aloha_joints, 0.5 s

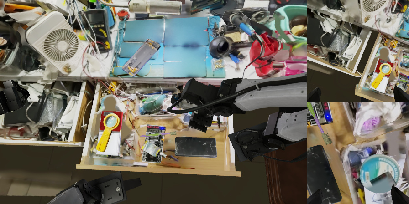R joints 49 81 32 -25 -1 -4, 159 -117 -6, 16 22 -96, 81 -59 0, 86. L joints 12 77 99 -85 6 12, 274 349 302, 47 -1 -88, -3 -100 -1, 92. Camera -3 3 702, 35 2 -94, -30 -95 -13
[0.201, 1.341, 1.723, -1.479, 0.109, 0.209, 1.00, 0.860, 1.421, 0.557, -0.442, -0.016, -0.072, 0.93]

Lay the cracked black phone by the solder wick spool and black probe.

[0.201, 1.341, 1.723, -1.479, 0.109, 0.209, 1.00, 1.204, 1.374, 0.493, -0.443, 0.033, 0.136, 1.00]
